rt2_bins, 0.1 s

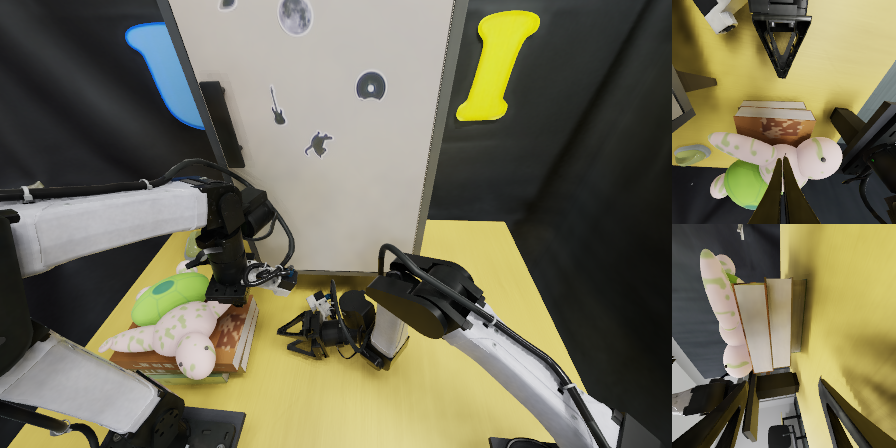R 225 182 68, -12 98 -15, 0 -15 -99, 69. L 217 252 226, -3 13 -99, -99 -14 2, 0. Camera -82 -2 702, 74 12 -66, 10 -99 -6

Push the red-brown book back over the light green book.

0 128 128 128 128 128 128 65 130 126 117 128 128 126 255
